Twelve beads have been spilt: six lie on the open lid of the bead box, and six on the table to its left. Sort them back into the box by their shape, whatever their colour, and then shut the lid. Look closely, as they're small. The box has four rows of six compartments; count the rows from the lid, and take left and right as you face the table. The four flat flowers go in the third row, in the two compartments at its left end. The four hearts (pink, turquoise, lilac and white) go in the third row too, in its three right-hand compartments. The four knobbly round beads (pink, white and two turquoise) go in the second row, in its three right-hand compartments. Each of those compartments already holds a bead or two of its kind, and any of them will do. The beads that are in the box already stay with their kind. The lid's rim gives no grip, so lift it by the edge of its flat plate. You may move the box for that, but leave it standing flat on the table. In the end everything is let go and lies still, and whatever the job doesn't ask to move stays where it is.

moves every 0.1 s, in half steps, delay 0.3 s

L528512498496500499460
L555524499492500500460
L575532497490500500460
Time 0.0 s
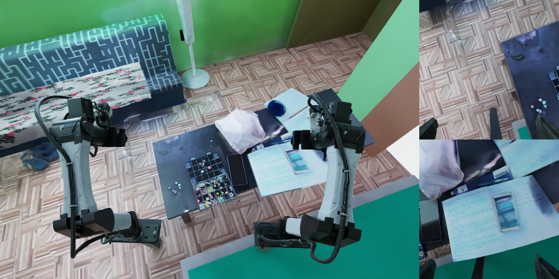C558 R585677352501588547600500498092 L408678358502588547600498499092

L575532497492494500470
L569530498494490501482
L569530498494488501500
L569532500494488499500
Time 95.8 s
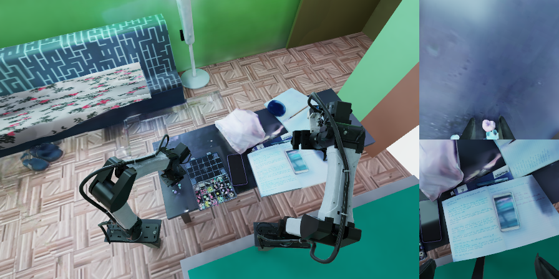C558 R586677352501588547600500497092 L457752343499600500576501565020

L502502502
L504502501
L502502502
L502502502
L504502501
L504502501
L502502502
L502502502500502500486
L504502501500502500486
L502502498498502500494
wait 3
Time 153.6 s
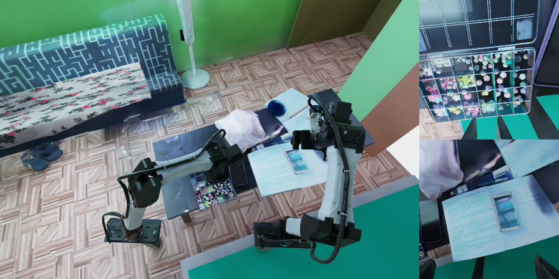C558 R586677352501588547600500497092 L501731334504600503597496526017

L444512487500496500500
L445520489500496500500
L442526487500494502500
L449524490
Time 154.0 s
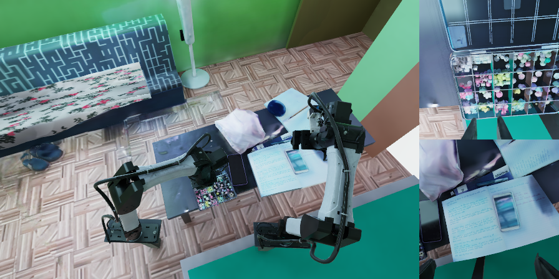C558 R586677352501588547600500497092 L491732331504600503596495528017

L462526493500494500500
L467526497500494502500
L476526501500492502500
L482524502500492502500
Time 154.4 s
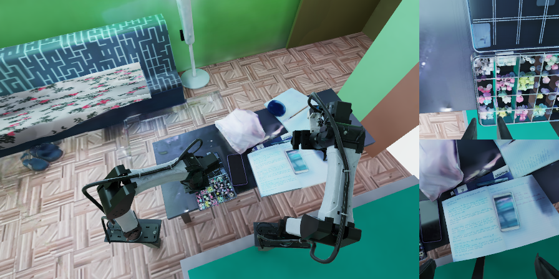C558 R586677352501588547600500497092 L482737328504600503595496530017

L487516505500492500500
L487514505500494502500
L489516504500494502500
L489518504
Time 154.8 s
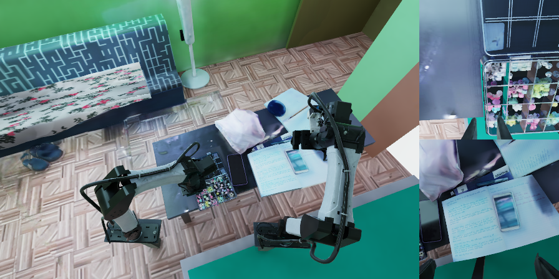C558 R586677352501588547600500497092 L481740327503600503595496531017

L489520504
L488522502
L488524502
L486520503499496504500
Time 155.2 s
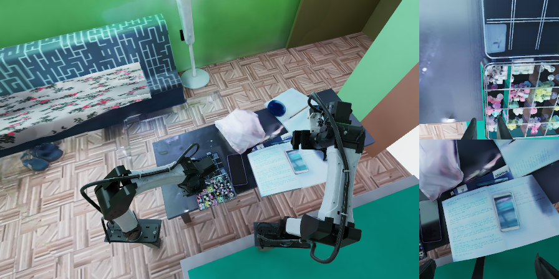C558 R586677352501588547600500497092 L481742327504600503595495532017

L486516503499496504500
L486514503499496504500
L488514502499496504500
L489514504499496504500
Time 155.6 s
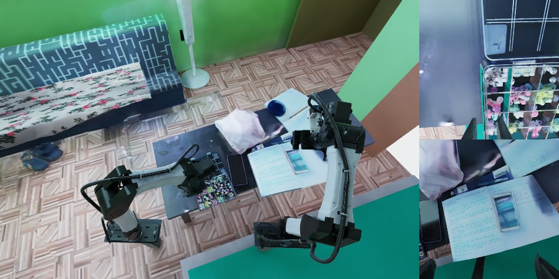C558 R586677352501588547600500497092 L481743327505600504595494532017

L489514504499496504500
L488512502
L492510502
L496506501
